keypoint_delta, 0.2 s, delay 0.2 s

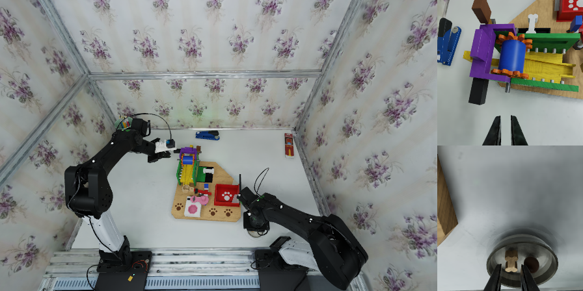R 151 859 252, 0 100 0, 100 0 -7, 20. L -241 720 540, 56 79 25, 11 22 -97, 11. Camera 887, 0 77 64, 100 0 0

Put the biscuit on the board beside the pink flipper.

R500509500504500500495500501 L500500500500500500500500500
